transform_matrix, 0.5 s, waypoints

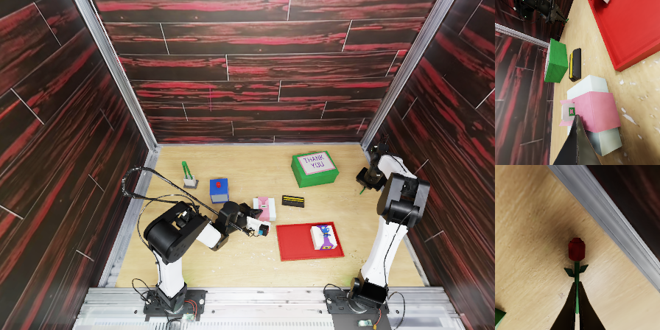R 448 -481 24, 14 -15 -98, -71 -70 1, 5. L 314 9 54, 56 -75 -36, -48 7 -87, 0. Camera -123 50 883, 64 1 -77, 0 -100 -1
right matrix: 0.690 -0.710 0.140 0.448 -0.693 -0.704 -0.154 -0.481 0.208 0.009 -0.978 0.024; gripper: 0.005
left matrix: -0.678 -0.481 0.556 0.314 -0.660 0.066 -0.748 0.009 0.323 -0.874 -0.362 0.054; gripper: 0.000

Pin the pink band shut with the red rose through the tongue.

right matrix: 0.792 -0.569 0.221 0.443 -0.571 -0.819 -0.058 -0.371 0.214 -0.081 -0.974 0.114; gripper: 0.002
left matrix: -0.679 -0.481 0.555 0.313 -0.660 0.066 -0.749 0.009 0.323 -0.874 -0.362 0.054
